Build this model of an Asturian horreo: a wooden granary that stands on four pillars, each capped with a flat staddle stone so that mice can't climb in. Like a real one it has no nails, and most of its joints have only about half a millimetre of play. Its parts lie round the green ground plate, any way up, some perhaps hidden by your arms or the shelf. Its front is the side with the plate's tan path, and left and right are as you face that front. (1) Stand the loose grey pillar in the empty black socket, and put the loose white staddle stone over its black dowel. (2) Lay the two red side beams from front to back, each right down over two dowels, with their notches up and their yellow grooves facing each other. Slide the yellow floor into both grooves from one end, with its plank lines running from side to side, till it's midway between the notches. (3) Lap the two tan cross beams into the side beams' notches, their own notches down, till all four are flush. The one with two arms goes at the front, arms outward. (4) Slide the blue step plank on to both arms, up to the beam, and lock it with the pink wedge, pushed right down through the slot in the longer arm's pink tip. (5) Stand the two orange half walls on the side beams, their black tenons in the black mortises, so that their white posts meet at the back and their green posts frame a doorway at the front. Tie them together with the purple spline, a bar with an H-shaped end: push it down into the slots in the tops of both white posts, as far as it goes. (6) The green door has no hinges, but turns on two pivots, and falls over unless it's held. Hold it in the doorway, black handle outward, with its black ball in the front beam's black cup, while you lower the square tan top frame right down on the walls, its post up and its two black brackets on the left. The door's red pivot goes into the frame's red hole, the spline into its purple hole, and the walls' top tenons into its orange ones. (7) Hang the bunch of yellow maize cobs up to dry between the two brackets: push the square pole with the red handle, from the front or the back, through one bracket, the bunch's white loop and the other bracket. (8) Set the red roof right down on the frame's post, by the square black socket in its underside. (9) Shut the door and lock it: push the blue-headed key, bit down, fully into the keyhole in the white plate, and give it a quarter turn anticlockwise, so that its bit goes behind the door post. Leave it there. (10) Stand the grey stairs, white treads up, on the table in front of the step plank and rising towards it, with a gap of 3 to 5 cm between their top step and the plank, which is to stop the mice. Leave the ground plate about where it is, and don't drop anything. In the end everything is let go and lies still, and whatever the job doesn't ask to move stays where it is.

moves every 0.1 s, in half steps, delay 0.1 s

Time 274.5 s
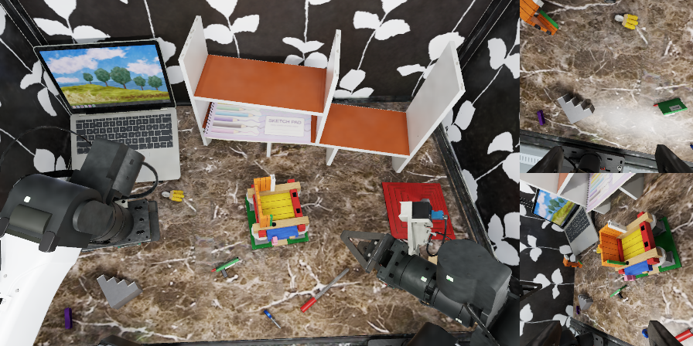C560 R544637295436547561559581501073 L440645300487597521597508524076

L488562501474484493500
L482566503474478491500
L482556503478480491500
L475556513480476491500
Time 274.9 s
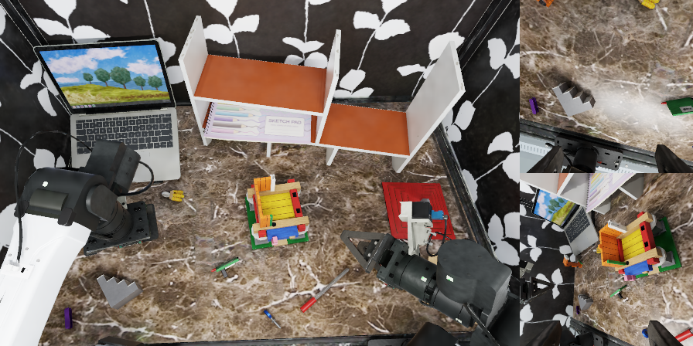C560 R544637295436547561559581501073 L436656299489599506594509533076

L469554524486470491500
L471546522488472493500
L464544530490470495500
L458536540494468498500
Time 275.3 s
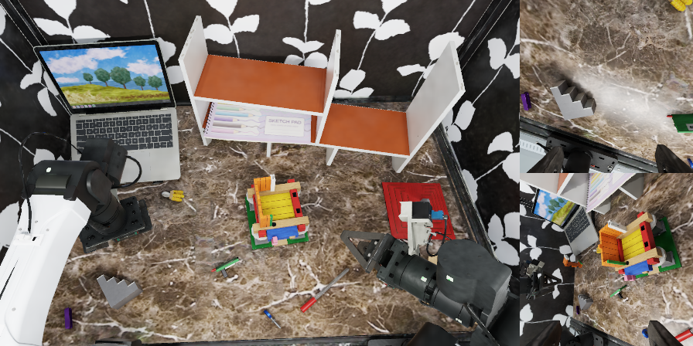C560 R544637295436547561559581501073 L431663303492600500589507545076

L462528536496470498500
L457522546500470500500
L453512556506470502500
L459504548508476502500
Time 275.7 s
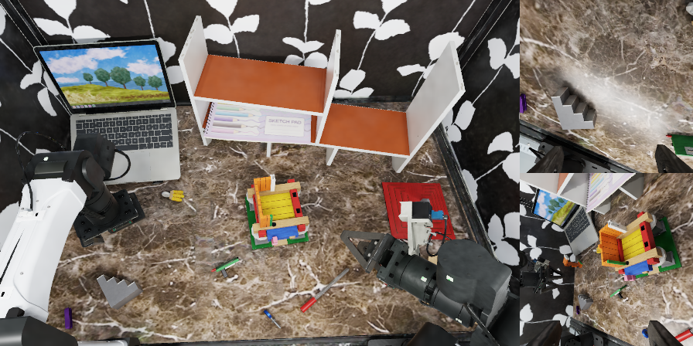C560 R544637295436547561559581501073 L424667308493600497581508558076

L453504552508474504500
L449504555508474506500
L455502548508478506500
L447504549508476508500
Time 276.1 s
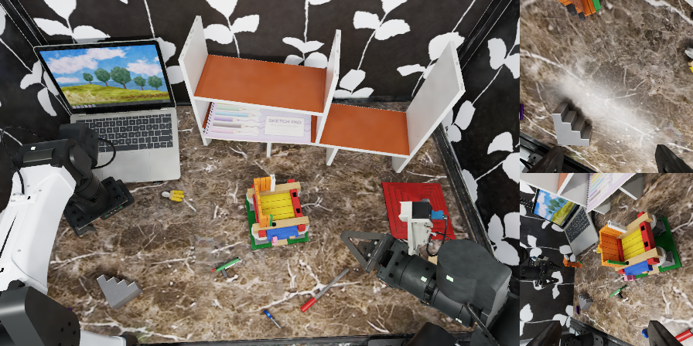C560 R544637295436547561559581501073 L416669316492600501574505567076

L441500551510476509500
L449498545508478508500
L443500547509478511500
L439498549509478513500
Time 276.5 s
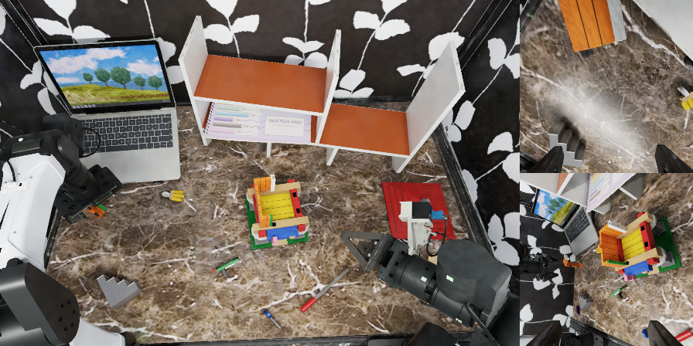C560 R544637295436547561559581501073 L409669322489599505567504574076

L431496554509476513500
L427496554511474513500
L435496547509478513500
L442496541509480513500
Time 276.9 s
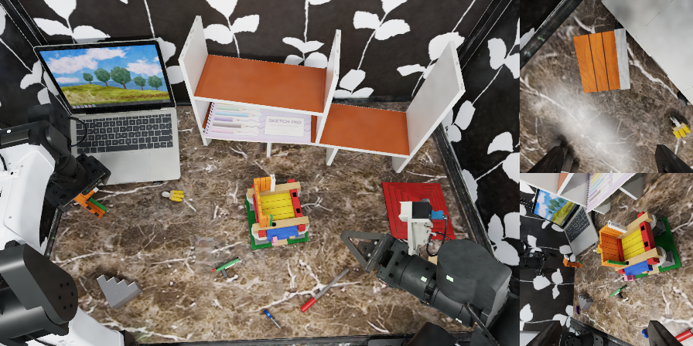C560 R544637295436547561559581501073 L399669330484598509559502581076

L448500539509482511500
L450504537509484511500
L458514532506488508500
L466522528504490506500
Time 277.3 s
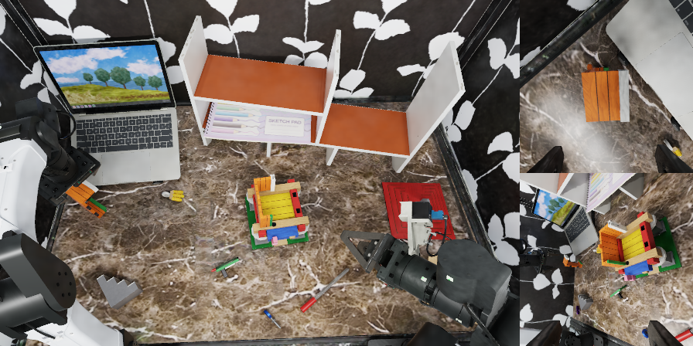C560 R544637295436547561559581501073 L393669334480597513554500584076

L477518521502492506500
L481520515502494504500
L483522509500494504500
L486524505498494504500
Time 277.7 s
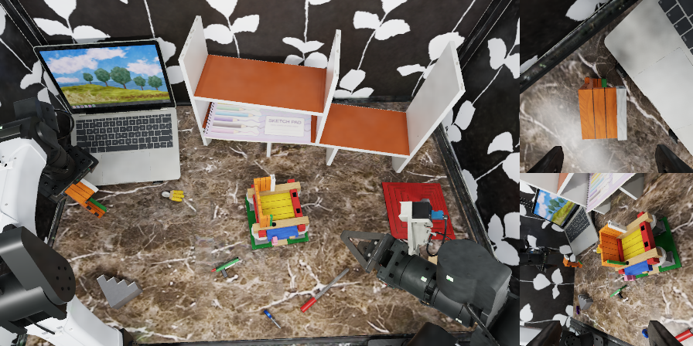C560 R544637295436547561559581501073 L391670337479596516553498585076

L490528501494496502500
L492532500494496502500
L492532500494496502500
L492534496492496502500
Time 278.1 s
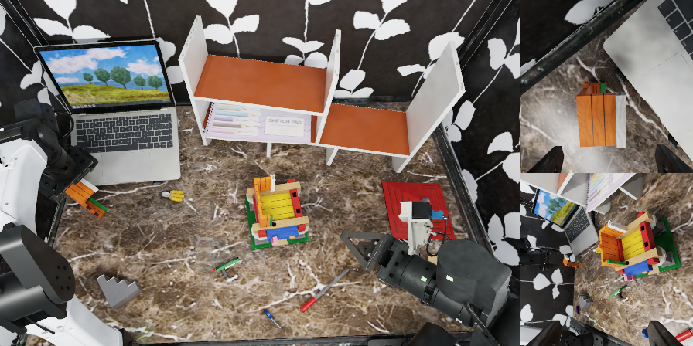C560 R544637295436547561559581501073 L390673337479596516553498585076

L492532494492496500500
L492528494492496500500
L492524494492496502500
L494520498492496502500
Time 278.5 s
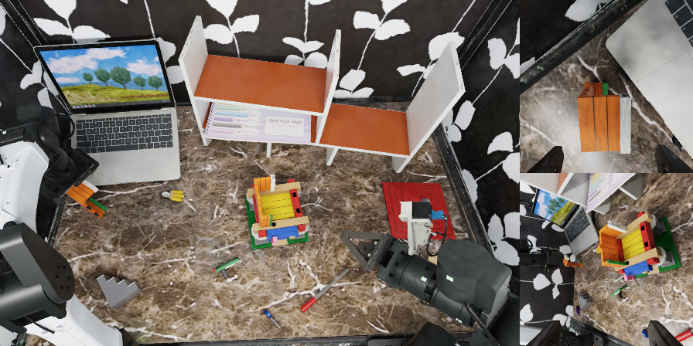C560 R544637295436547561559581501073 L390674337479597515552498585076

L496520498494496502500
L496520498492496502500
L496518498494498502500
L496516498494498502500
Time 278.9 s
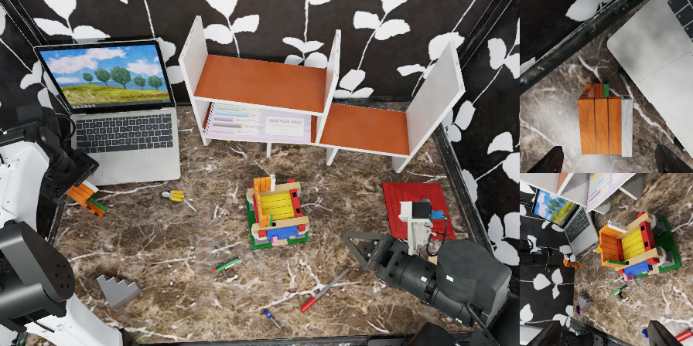C560 R544637295436547561559581501073 L389676337479597513552500585076

L498508498
hold
hold
hold
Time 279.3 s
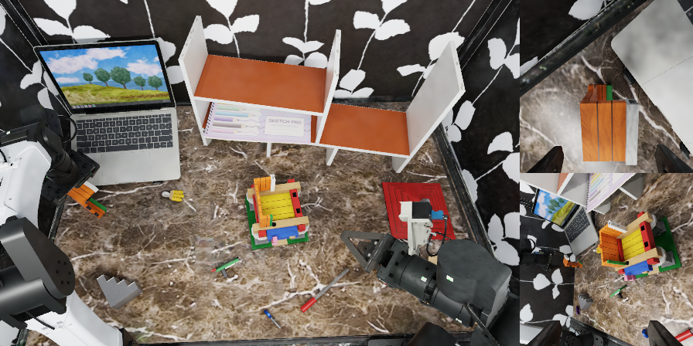C560 R544637295436547561559581501073 L389677337478597512551501586076

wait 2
L500514502500500498491
L496524502500500498491
L496532504500500498494
L494532506
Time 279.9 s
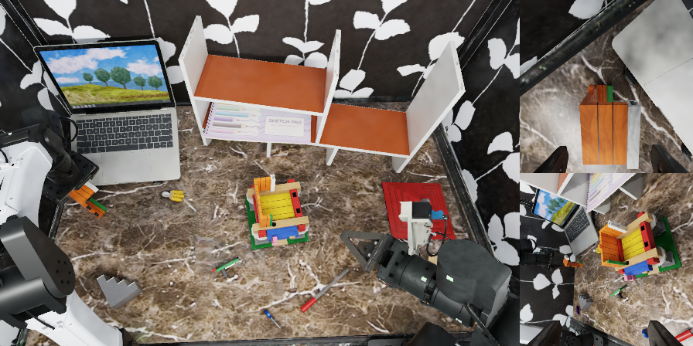C560 R544637295436547561559581501073 L389679336478597511551502586068

L494526508
L492516508
L492516508
L492516506
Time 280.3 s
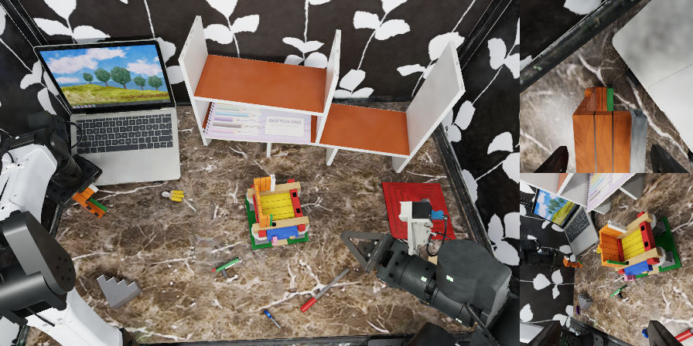C560 R544637295436547561559581501073 L388682337478597511551502586068

L492520506
L494518504
L494512504
L496506502
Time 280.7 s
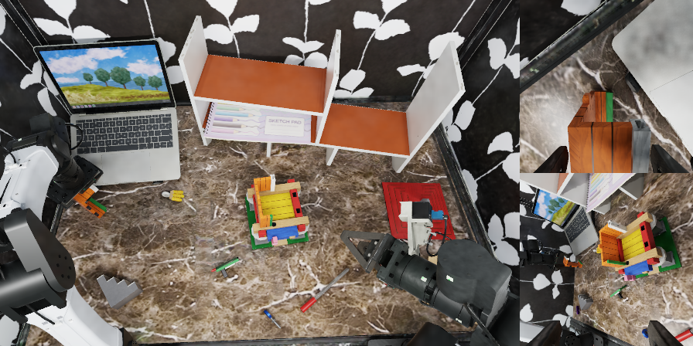C560 R544637295436547561559581501073 L388685337478597511551502586068

L496502502
hold
hold
hold
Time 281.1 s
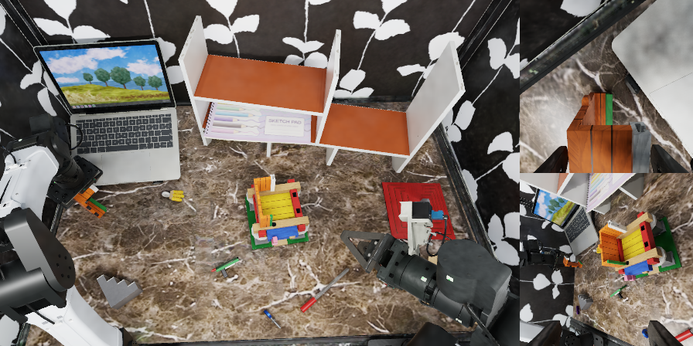C560 R544637295436547561559581501073 L387685338478597511550501586068

hold
hold
hold
hold
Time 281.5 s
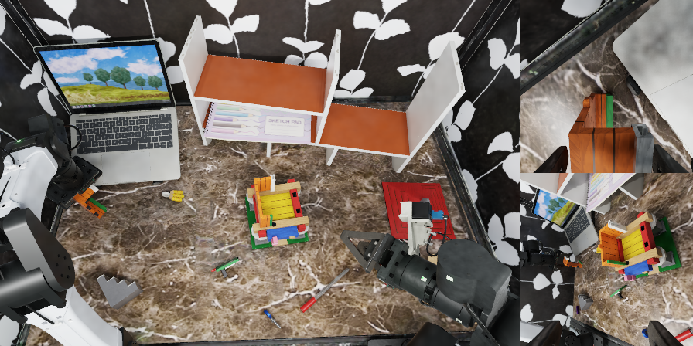C560 R544637295436547561559581501073 L387685338478597512551501586068

L502500500500500500468
L500500500500500500468
L500500500500500500479
L500500500500500500486
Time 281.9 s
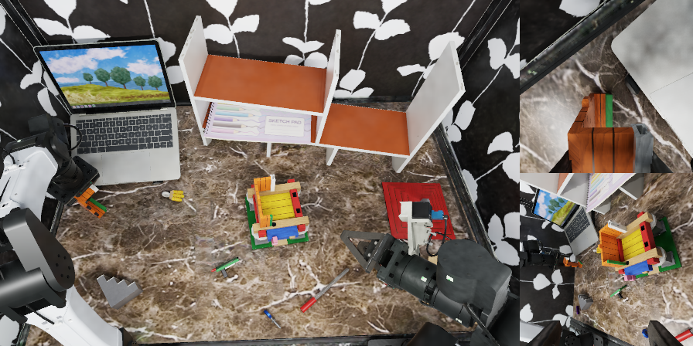C560 R544637295436547561559581501073 L387685338478597512551501586051

L500500500500500500486
L500500500500500500486
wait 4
R491498489515478487460 L508474492494504498490
R481494481532456472460 L517448485490510493490
R473490477550434459465 L558410501505538490490
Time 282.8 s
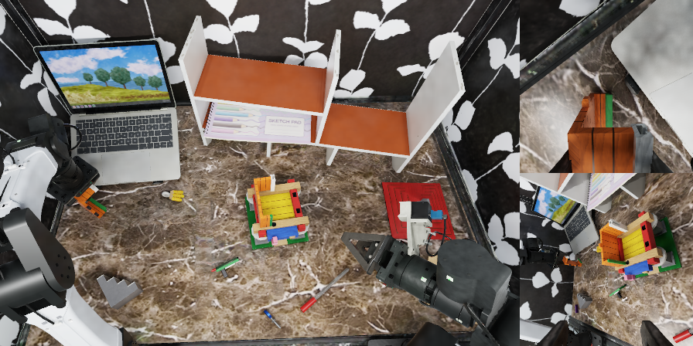C560 R543637294434547559562578509041 L388684337480597510552502585051

R469484474565422451484 L597384519519564487490
R467482476571414450494 L641376518533588486490
R465484474573410450500 L671366515543602488490
R463488476573410452500 L684376498547608489490
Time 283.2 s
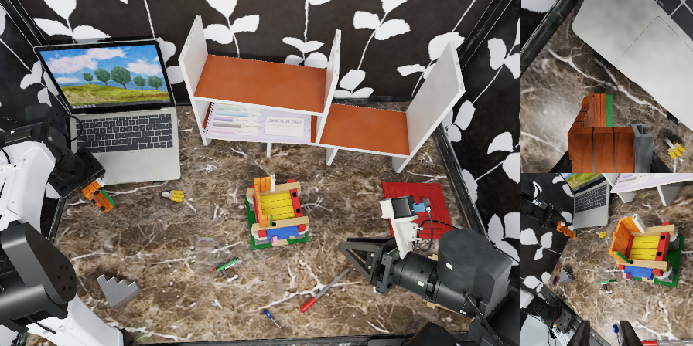C560 R539635293425547547566553553026 L404670339493597524577490562051

R463492476572408456500 L683392488547610491490
R463498480572406460500 L679406478549610491490
R465500484570406464500 L678410470552610493490
R462502494564410471500 L676412459557610491490
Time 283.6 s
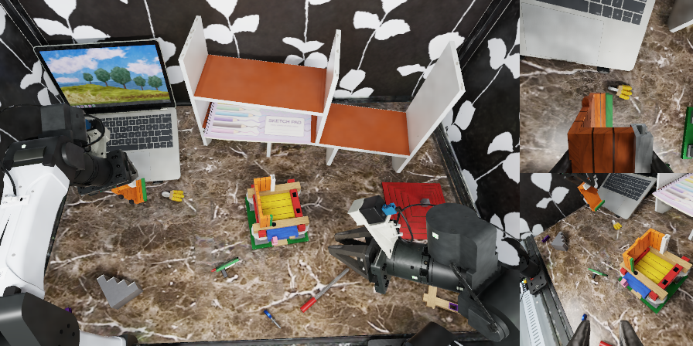C560 R533634292419551530543516589026 L431658335516590540597478511051

R462504504557416477500 L673410451561610491490
R457510514541440486500 L667414443565608489490
R453518519525460491500 L666420435565608487490
R458522504510478497500 L660424427567608484490
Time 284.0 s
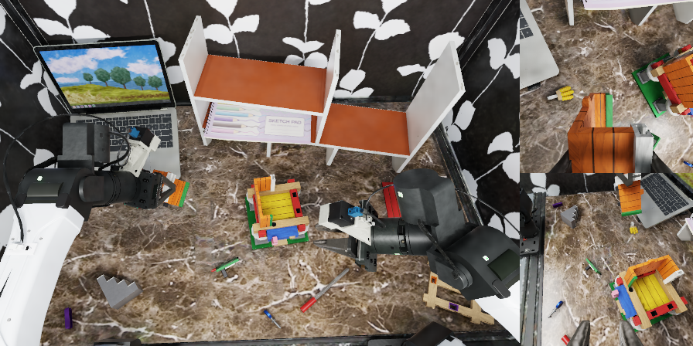C560 R527638297419557515515494599026 L457650325543579544587477456051

R456520492500486500500 L659426420569608482490
R471512488500492502500 L653430414569606478490
R484512493 L651432408570606474490
R496516498 L643442408564602467490
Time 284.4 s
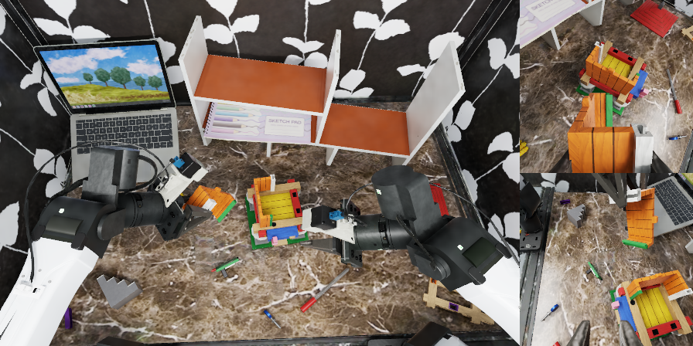C560 R522639297417555512508491599026 L480645312570564532550489414051

R498516496492500498500 L639452405558598465490
R498518492492500498500 L621464418544584468490
R498518492490500497500 L604472432534570470490
R498516492492500498500 L579482452521550477490
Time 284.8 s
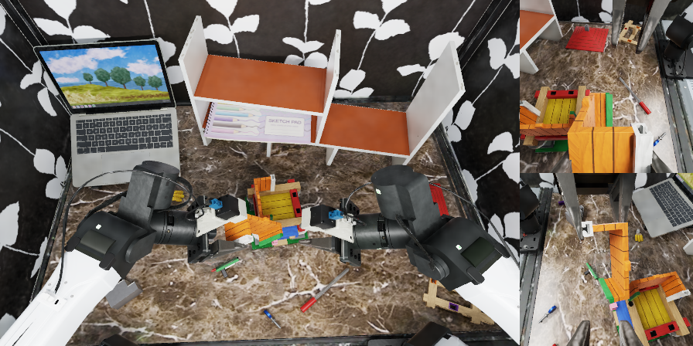C560 R522640297418555512508491599026 L500644299585552508508501400051

R498510494494500498500 L560496461509538484490
R500506496 L539488474507524486490
R500504498 L525478483507516486490
R502504498 L515470489509510486490
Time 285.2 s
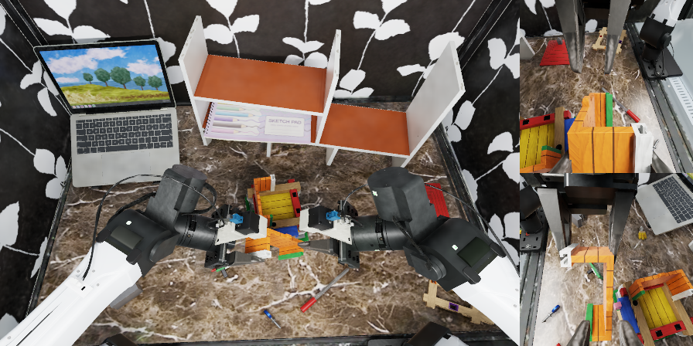C560 R521641297418556511508493599026 L506647295587550497496502400051

L513470489509510488490
L513472489509510488490
L511472487507510488490
L511474489507508490490
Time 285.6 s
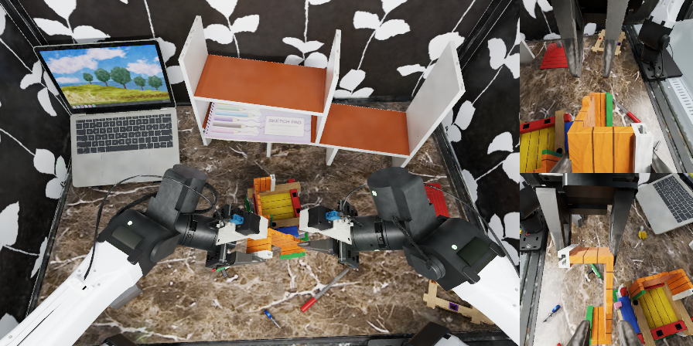C560 R521641297418556511508494599026 L507646295588548496494503400051

L506478492504504492490
L502482496504502496490
L500486498
L500492500
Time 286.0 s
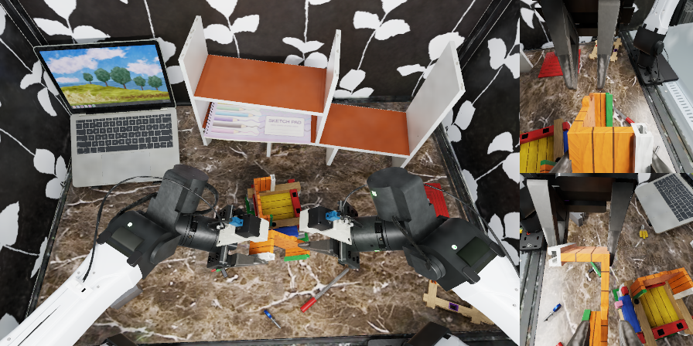C560 R521641296418557510508494599026 L508644293589545495492505400051

L500494502
L500496502
L500496502
hold
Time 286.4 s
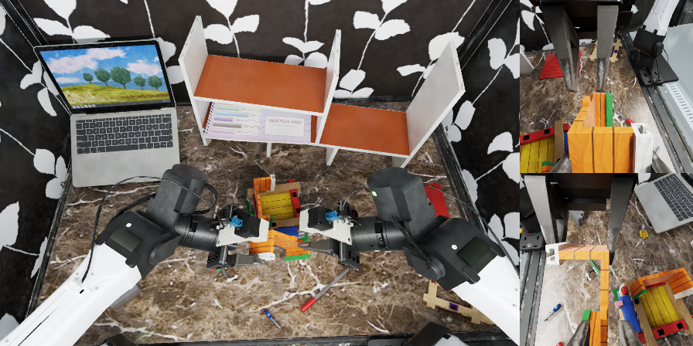C560 R521641296418557510508494599026 L508643294589545495492506400051

hold
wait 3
R488504501
R478510503
R472512504502500502500
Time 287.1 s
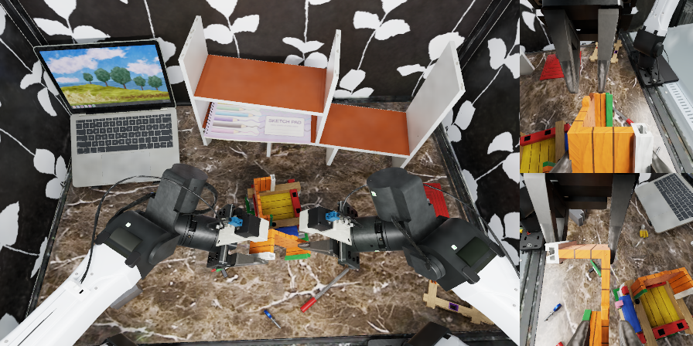C560 R521642296418557509508494600026 L508643294589545495492506400051

R471510510
R473504515504504504500
R477498515504504504500
R479500513504504504500
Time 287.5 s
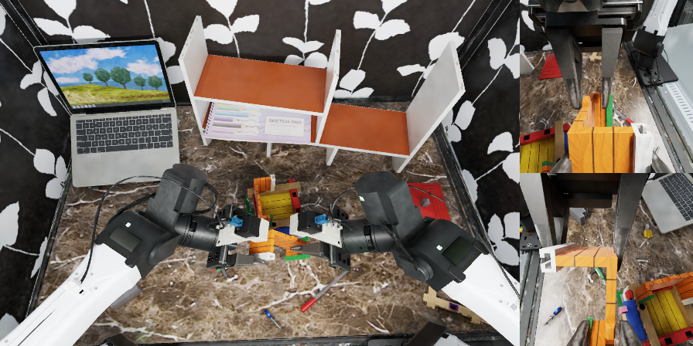C560 R517644296418557509507495600026 L508643293589545495492505400051

R479502511504504504500
R477504511
R481502511
R485498511
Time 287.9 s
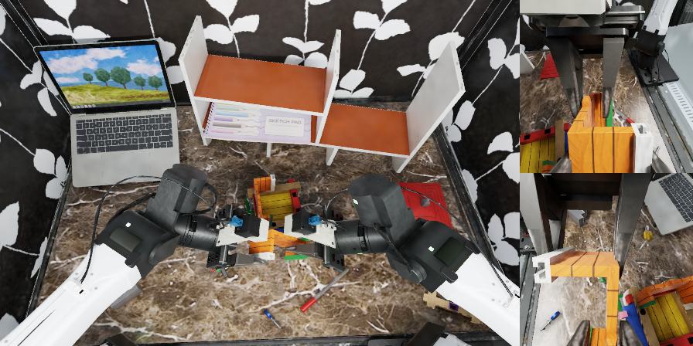C560 R515646296418557509507494600026 L508643294589546495492505400051

R489494509
R492494508
R492494508
R492496508
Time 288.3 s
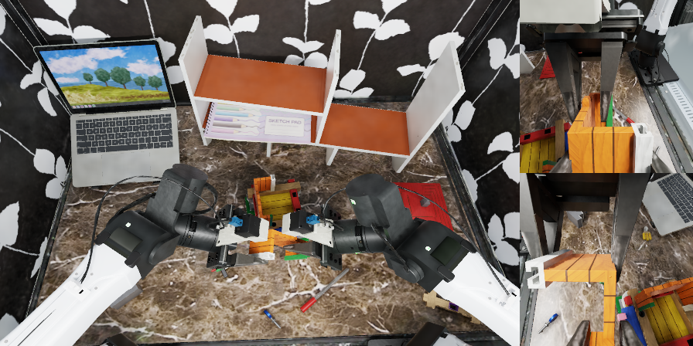C560 R515646297418556510508494599026 L508643294589546495492505400051

R494496506
R496496504
R498496502
hold
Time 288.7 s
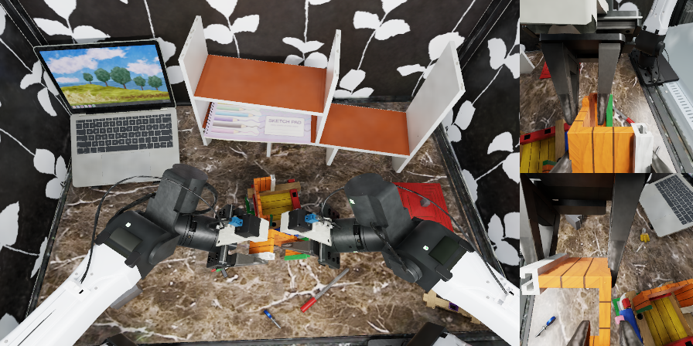C560 R514645297418556511509493599026 L508643294589546495492505400051

hold
R500498500500500500474
R500498500500500500474
R500498500500500500486
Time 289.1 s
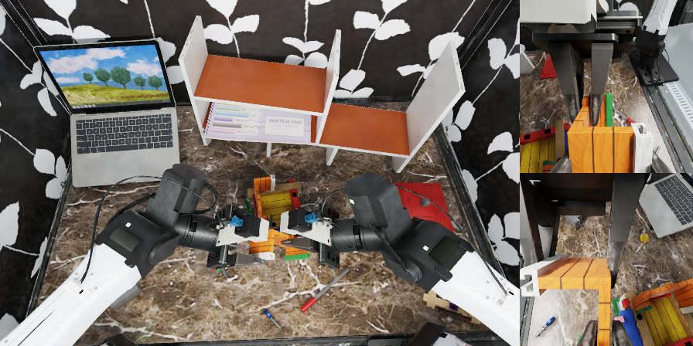C560 R514645297418556511509493599007 L508643294589546495492506400051

R500500500500500500494
R500500500500500500494
R500500500500500500494
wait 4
L500500500498500498515
